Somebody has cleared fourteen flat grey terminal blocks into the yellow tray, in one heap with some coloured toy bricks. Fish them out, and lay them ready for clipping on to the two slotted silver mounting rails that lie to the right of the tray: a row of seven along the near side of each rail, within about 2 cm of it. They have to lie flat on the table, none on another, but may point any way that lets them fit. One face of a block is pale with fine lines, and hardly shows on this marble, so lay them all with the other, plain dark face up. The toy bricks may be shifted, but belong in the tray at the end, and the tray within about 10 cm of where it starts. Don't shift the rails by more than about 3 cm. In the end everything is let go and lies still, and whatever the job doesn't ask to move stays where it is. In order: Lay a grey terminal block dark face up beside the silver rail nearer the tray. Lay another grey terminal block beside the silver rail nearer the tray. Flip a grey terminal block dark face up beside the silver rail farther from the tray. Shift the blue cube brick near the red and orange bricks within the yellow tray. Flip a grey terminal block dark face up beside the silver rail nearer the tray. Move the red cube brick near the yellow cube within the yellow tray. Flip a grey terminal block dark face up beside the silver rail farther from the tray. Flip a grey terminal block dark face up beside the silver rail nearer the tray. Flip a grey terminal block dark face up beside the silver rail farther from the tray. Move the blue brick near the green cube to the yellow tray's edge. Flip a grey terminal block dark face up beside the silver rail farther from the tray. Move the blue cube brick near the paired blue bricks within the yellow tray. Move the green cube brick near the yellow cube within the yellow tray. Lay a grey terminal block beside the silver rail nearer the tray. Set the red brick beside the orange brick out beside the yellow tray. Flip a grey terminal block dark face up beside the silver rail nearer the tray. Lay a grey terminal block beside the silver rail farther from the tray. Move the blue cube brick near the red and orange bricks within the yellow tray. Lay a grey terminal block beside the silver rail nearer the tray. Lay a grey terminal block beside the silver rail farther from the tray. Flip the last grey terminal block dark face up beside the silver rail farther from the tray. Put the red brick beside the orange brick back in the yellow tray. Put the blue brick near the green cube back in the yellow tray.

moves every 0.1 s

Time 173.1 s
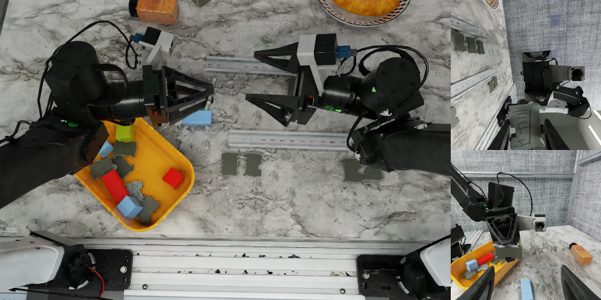C572 R503623321403488520520502598068 L489628317599510512510401493035

R500491490504496503500 L507475511501495489490
R499493491503496502500 L506479509501495490490
R499495492501497501500 L507483508500496491490
R499499495 L507484508499496492490
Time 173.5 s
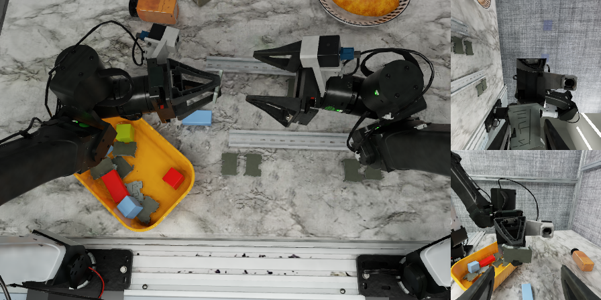C572 R503621319402486517517500599068 L491625318599503513503400498035

R500500497 L506484508500496492490
L506483508500495491490
L504484507502496493490
L501485506503496494490
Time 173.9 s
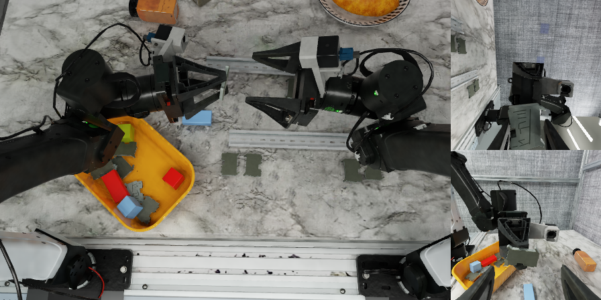C572 R503621319402486516516500599068 L494624319599499514499400504035

L499486505505496496490
L498488505505497497490
L499490504505497497490
L499490504506497497490
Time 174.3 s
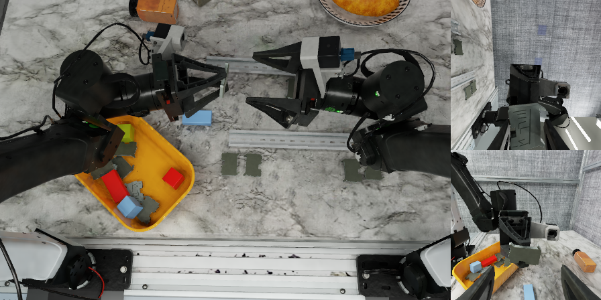C572 R503620319402486516516500599068 L494622319599497516497400503035

L499491503505498498490
L499495502503498499490
L499497501
L499498501
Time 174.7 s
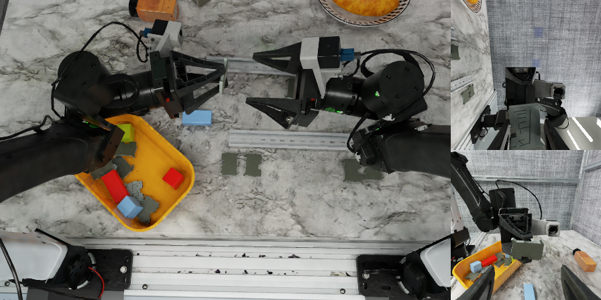C572 R503621319402486516516500599068 L493621320598496517495400501035

hold
hold
hold
R491501501499501504500
R484503502497501507500
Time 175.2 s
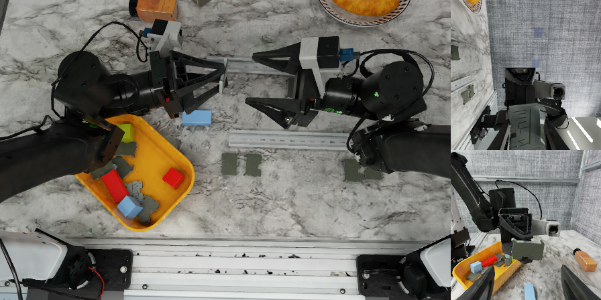C572 R502621318402485516516501599068 L493621320598496518495400501035

R480503503497501509500
R486502506497501507500
R489494508500502507500
R490490509502502507500
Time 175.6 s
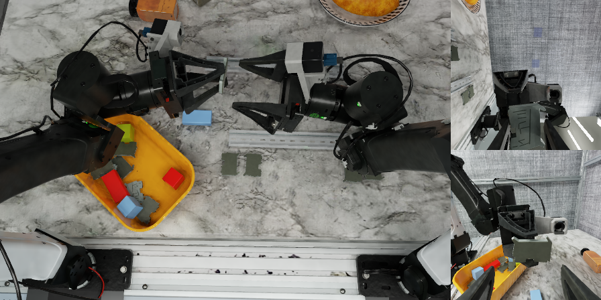C572 R498623318403482516515506599068 L493621320598495518495400500035

R488493508502502507500
R488497507501502506500
R490497507500502503500
R493497507501502503500
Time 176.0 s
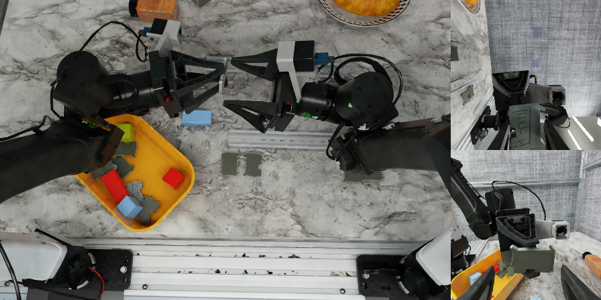C572 R495622318403481517516507598068 L493621320598495518495400500035

R496497507
R496498506
R496498506
R496498505
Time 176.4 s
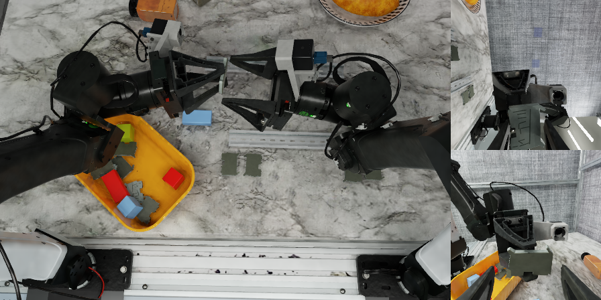C572 R494622319404480518517507598068 L493621320598496518495400500035

R498498504
R499498502
hold
hold
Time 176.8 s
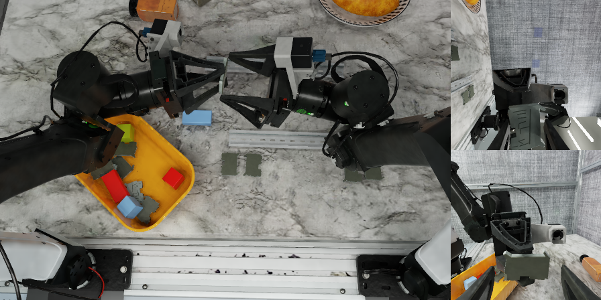C572 R494622320404479518518506598068 L493621320598496518495400500035

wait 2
R497500500499499498500
R494499500499498497500
R494500500499498497500
R496500499499498497500
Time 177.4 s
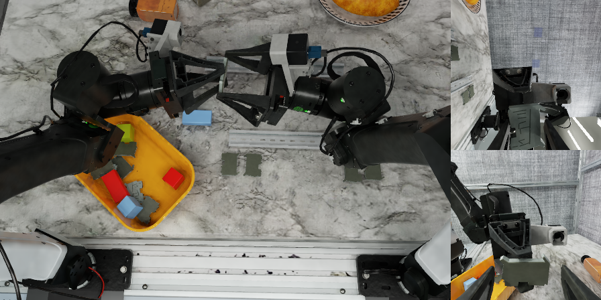C572 R492621321404480518517507598068 L493621320598496518495400500035

R499501498
R500500497
R500498497
R500498497502499499468
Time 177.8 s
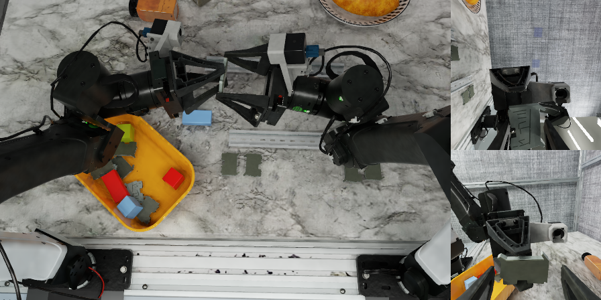C572 R492622321403481518517508598062 L493621320598496518495400500035

R500497497502499499468
R500496497502499500482
R501497499501500500491
R501498499501500500491
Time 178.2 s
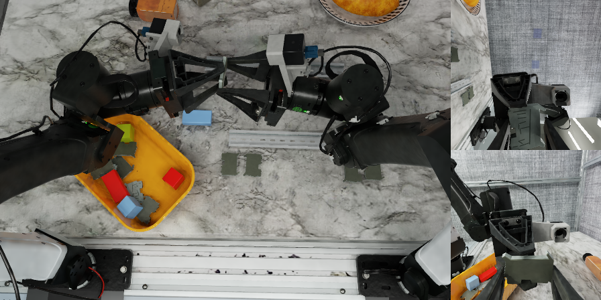C572 R492622320403482517516507598046 L493620320598495518495400500035

R501498500501500500491
hold
hold
L501502500
L501502500
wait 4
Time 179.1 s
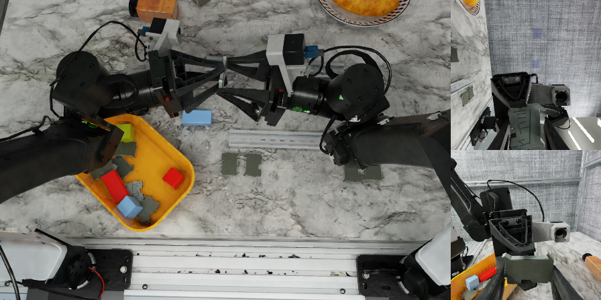C572 R492622320403482517516507598046 L493620320598495518495400499035

L500502500500501500516
L500502500500501500516
L500501500500500500512
hold
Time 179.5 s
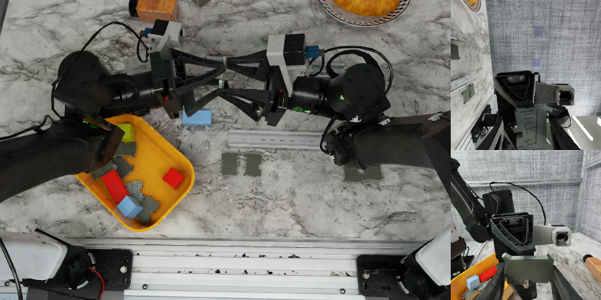C572 R492621320403482516515506599046 L494621320599496517496400500050

L500498502
L499498502
R508507502 L490500499
R515513504 L481503495
R518520507498502492490 L477507489502500505500
R518527509496504485490 L475511485503501511500
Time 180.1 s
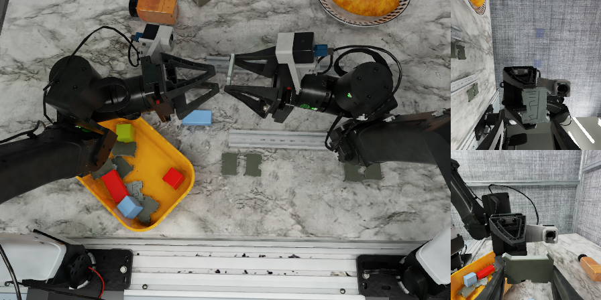C572 R496622322403483517517504598046 L489623319598498518498400500050

R514533508493504478490 L479509481506503514500
R512536507492503475490 L480514478505504517500
R511544509490503473490 L481523479502504518500
R511549511489503471490 L481526480501504519500
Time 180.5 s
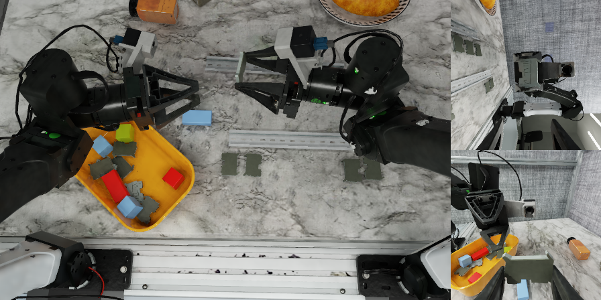C572 R499626325402502522522501598046 L483624314598510517512401492050

R511549511489503470490 L481524479502505519500
R513547509489503469490 L481522478502505519500
R514546508490503468490 L481522476503506520500
R516547506490503467490 L480522474503507521500
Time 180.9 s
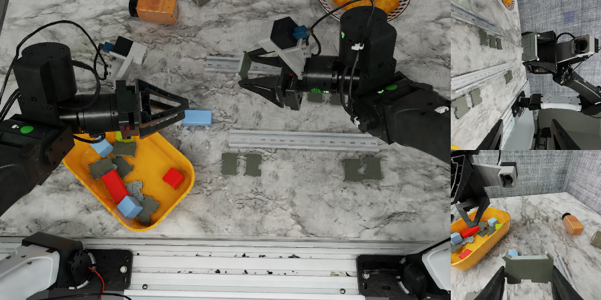C572 R501633329407527524525499597046 L477629309595527514529405487050

R518548504490502467490 L479522474503507524490
R519548503490502467490 L478522473504508525490
R520550502489501466490 L477521472504509527494
R520553501488500466490 L476521472504510527500
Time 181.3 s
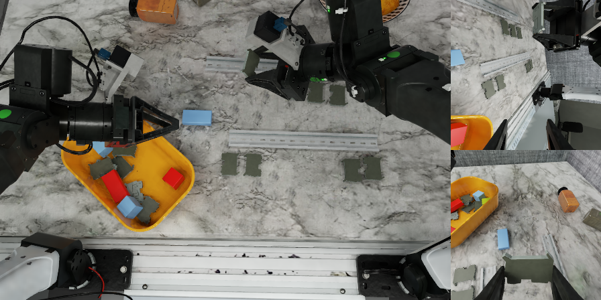C572 R504640334419552526527495596046 L472634304587548510549415479041

R521553500487499465490 L475520472504510527500
R520550498488498466490 L475520473504511527500
R519548496488497466490 L474519473503512527500
R519546494488496467490 L475517473503513527500
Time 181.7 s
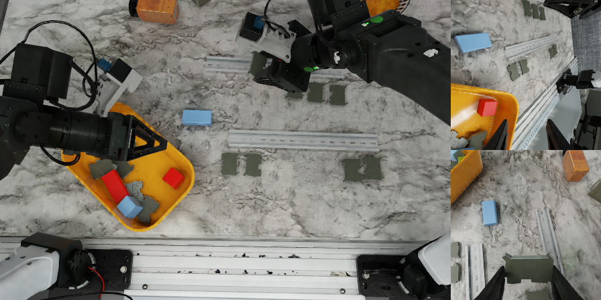C572 R508649339437574522525492596046 L465639299574568506566431469041

R520545494488495467490 L475516474503513527500
R522544494487495467490 L476516473503514527500
R522543493487494467490 L475515473503515526500
R523542491487494467490 L474514475502515526500
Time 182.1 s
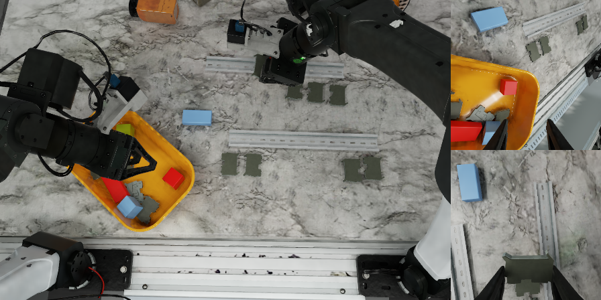C572 R510657343459590516519491598046 L459644292555583500575450457041

R523542490486493467490 L473514476502516525500
R523542489486493467490 L473513476501516525500
R520541486488494475490 L472512476501516525500
R518539482489496482490 L473511477501516524500
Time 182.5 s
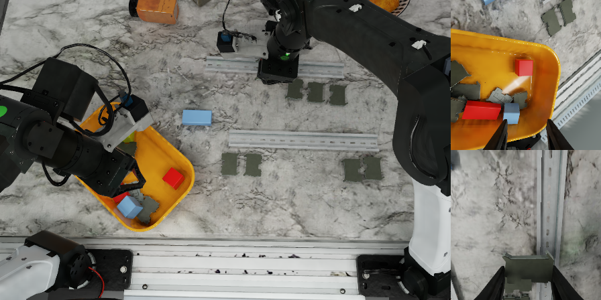C572 R513665345480597510512492599046 L453649287535594496576469443041

R516530480490498489490 L478508482500512518500
R512523481491499492490 L479508483499511516500
R510522481491499493490 L480508483499510515500
R510521481491499494490 L481508482498510514500
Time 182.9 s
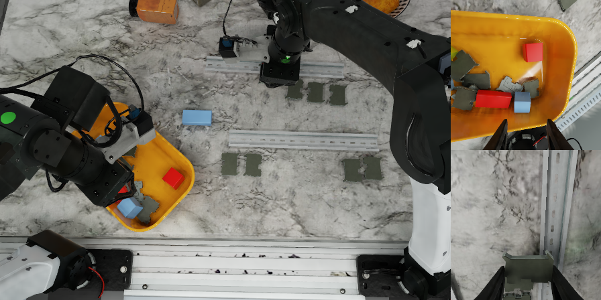C572 R514667345483598509512493599046 L449650284521598496572482433041

R509521481491499494490 L482508482497508512500
R509520481491499494490 L485509485497505509500
R507517484492499495490 L489510488497503507500
R505512488494499496490 L492511489497502505500
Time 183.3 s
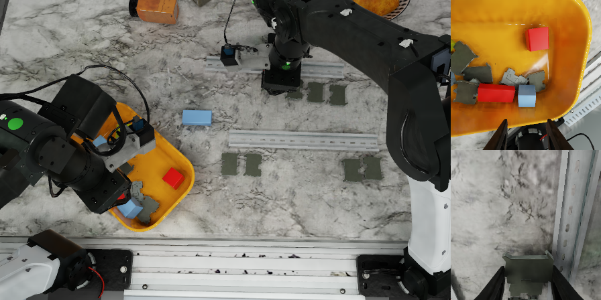C572 R516671342487599504511497599046 L446653282514599494570486430041

R503505492496499498490 L494511491497501503500
R502501497 L495510493498500502500
L495507494
L496504495
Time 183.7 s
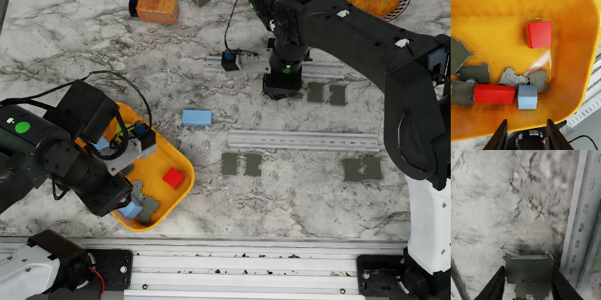C572 R516672340488599501510500599046 L446655282513599494570487430041

L496502494
L496502494
L495502493
L495502493498500502500
L496502494
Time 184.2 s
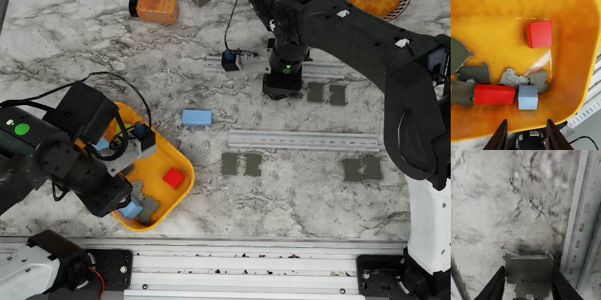C572 R516672340488599501510500599046 L446655281513599494570487430041

L497501495
L497501496
L498501496
L499500498
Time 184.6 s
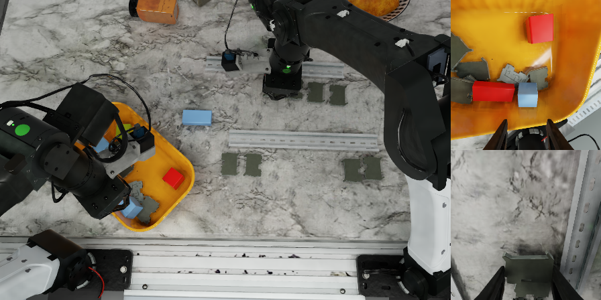C572 R516672340488599501510500599046 L445656280511599493570487430041

L500500499
hold
hold
R498499501
R499499501
R499499501
R499498501
R499498501
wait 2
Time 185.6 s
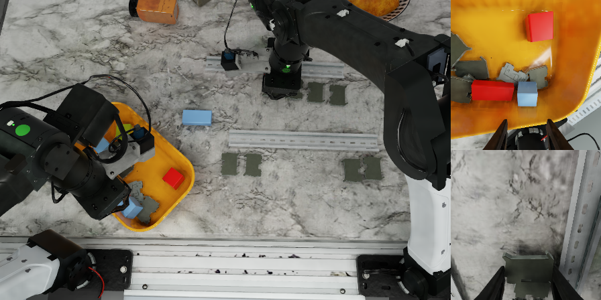C572 R516672340488599501510500599046 L445656280511599492570487430041

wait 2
R500502500 L502509500
R500504500 L503517499
R500506500 L503521499500501499500
R500507500 L504520501
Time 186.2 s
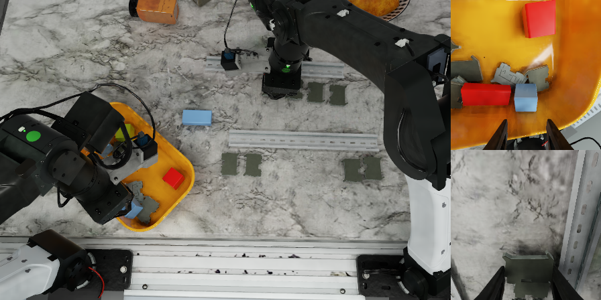C572 R516672341488599502510500599046 L445660279510599491569486429041

R501509500 L505516504
R501509499 L506514503
R502510498 L505512503
R502509497 L504509503
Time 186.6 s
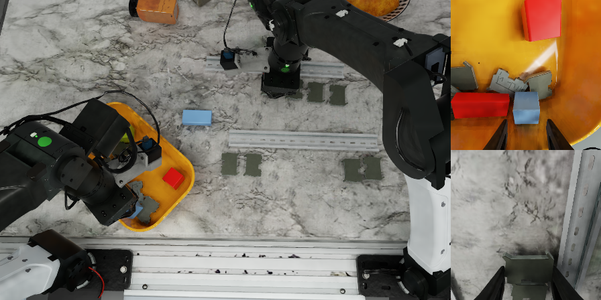C572 R516673342487599503510499599046 L446664279511599492568487428041

R502509497 L504508503
R503509496 L503509502
R503509496 L503511500
R503508496 L503509500
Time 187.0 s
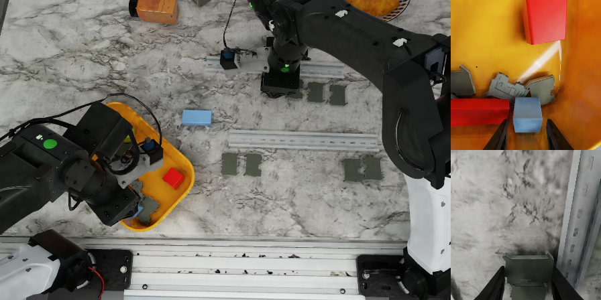C572 R515673342487599503510499599046 L446666279511599492569487428041

R503508495 L503506501
R503507496 L503503502
R502504497 L502503501
L501502500
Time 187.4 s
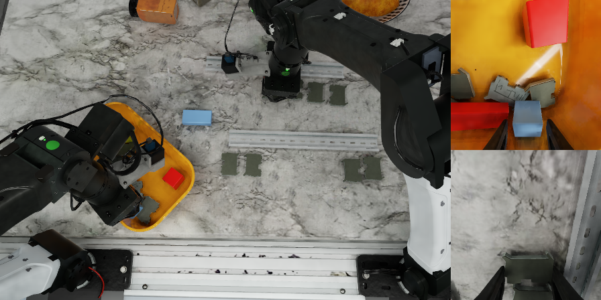C572 R516675340488599501510500600046 L446667279511599493569487428041

L501502500
L501502500
hold
hold
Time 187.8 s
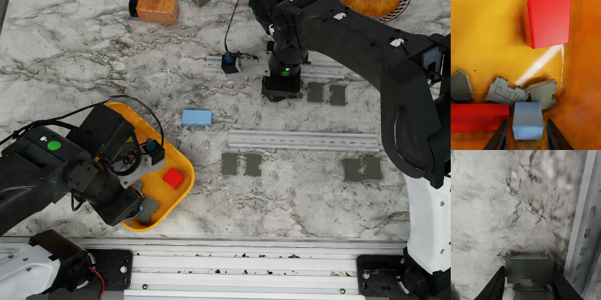C572 R516675341488599501510500600046 L447668279511599493569487429041

hold
hold
hold
hold
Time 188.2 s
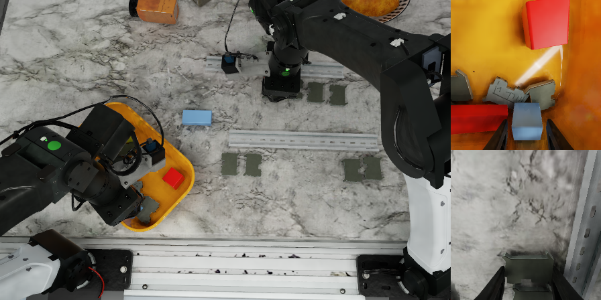C572 R516675340488599501510500600046 L447668279512599492569486429041

R500499500500500500514 L500500500500500500479
R500500500500500500508 L500500500500500500479
L500500500500500500488
L500500500500500500492
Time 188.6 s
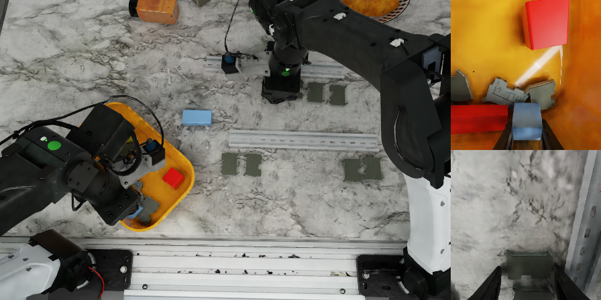C572 R516675340488599501510500600054 L447668279512599492569486429028

L500500500500500500492
L500500500500500500492
hold
R500493500 L500491502
R501486500 L500482504
R501472500 L502478508499494501490
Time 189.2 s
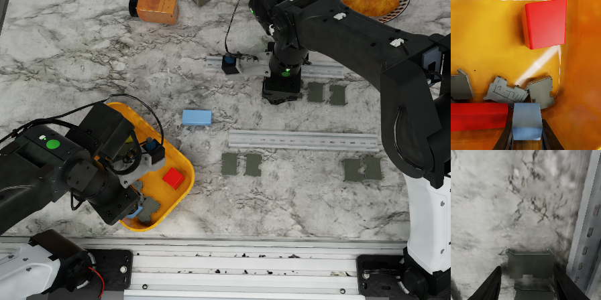C572 R517675340488599500510501600054 L447666280512599492569486429028

R501458501 L505476511498487502490
R500457503 L504482511497480503490
R501462502 L504486510496476503490
R502465499 L504489510497474503490
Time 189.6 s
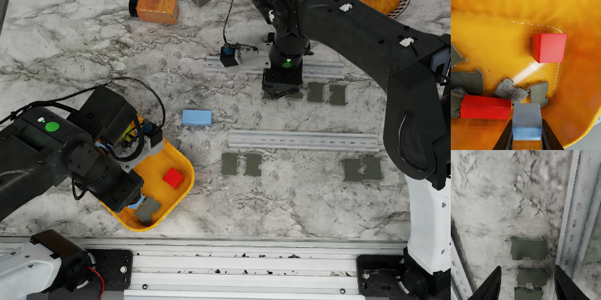C572 R516668340489599499509502600054 L449661283512599492580486442028

R501465500 L505490511497473503490
R500468502503501501500 L505491512497472503490
R500473503503501502500 L506491513497472503490
R501479501503501501500 L506492514497472504490
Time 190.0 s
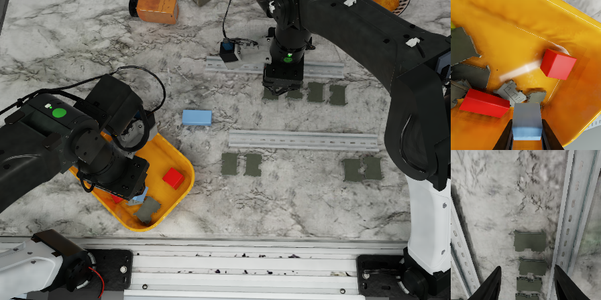C572 R516664340489599498509503600054 L451660286511599491593486465028

R500481502503501501500 L506493514498472504490
R500481503504501502500 L506495514498472504490
R499481504504501502500 L506496514498472504490
R499483504504500502500 L506497516499472503490
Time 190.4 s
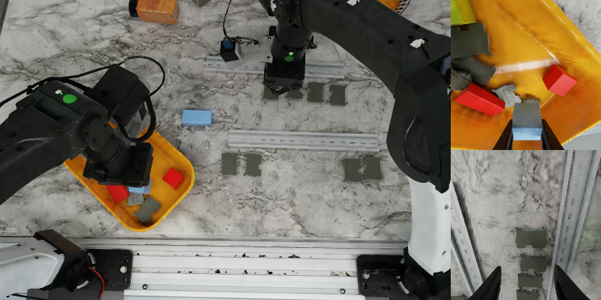C572 R516661340489599500509501600054 L453660289510599489599489492028

R499488504503500501500 L507498517499472503490
R501496502 L507500517500472503490
R501502500 L508501517500472503490
R502503500 L507503517500472503490
